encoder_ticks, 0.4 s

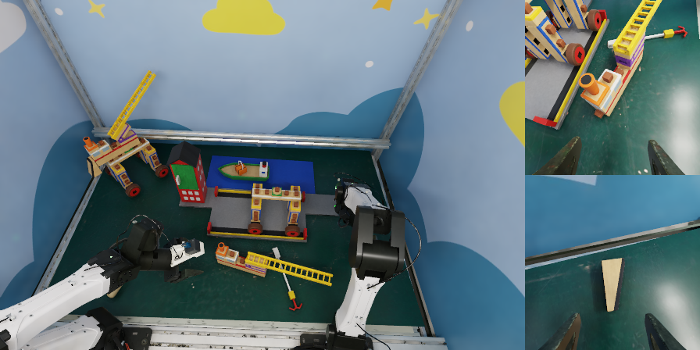R joints -5 113 75 -59 46 99, 313 -462 65, -17 -71 -68, -98 22 2, 57. L joints -31 59 28 -16 31 36, 194 92 109, 25 -74 -62, -97 -24 -11, 61. Camera -115 -76 901, 62 -1 -78, 3 -100 3
1987,3339,2901,1371,2574,3177,57,1693,2716,2372,1865,2398,2461,61

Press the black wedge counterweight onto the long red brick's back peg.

1981,3343,2883,1411,2582,3162,58,1693,2716,2372,1865,2398,2461,62
